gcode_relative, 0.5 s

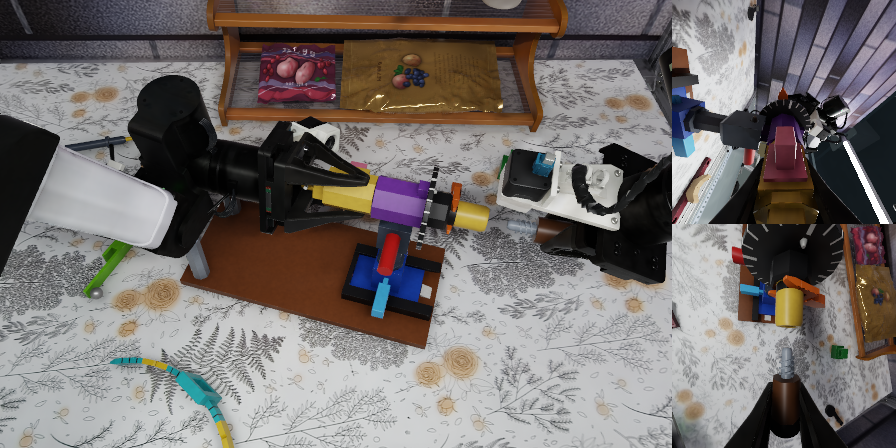R 258 -215 178, 37 34 -87, 92 -24 30, 26. L 313 -23 172, -28 -96 2, 24 -6 97, 38. Camera -30 4 590, 59 -2 -81, -2 -100 1

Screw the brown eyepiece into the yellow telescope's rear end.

T1 G91 G1 X0.1 Y0.3 Z0.5 A0.1 B-0.1 C-0.2 S0.0
T2 G91 G1 X0.0 Y0.0 Z0.0 A0.0 B0.0 C0.0 S0.0
